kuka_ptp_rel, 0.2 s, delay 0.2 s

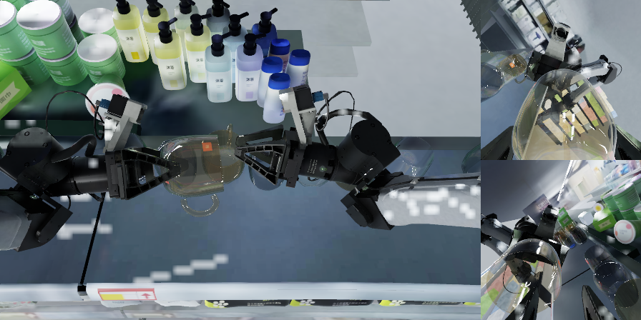R joints 38 109 48 68 -43 41, 301 -17 210, 15 98 9, 81 -7 -59, 44. L joints -32 93 35 64 54 -62, 257 82 222, 7 -100 5, -54 0 84, 91. Camera -6 -1 709, 49 -2 -87, -1 -100 2

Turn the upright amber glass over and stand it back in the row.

R: PTP_REL {A1 1.10, A2 0.77, A3 1.21, A4 -0.53, A5 1.12, A6 -0.14}
R: GRIP(42.6)
L: GRIP(68.2)
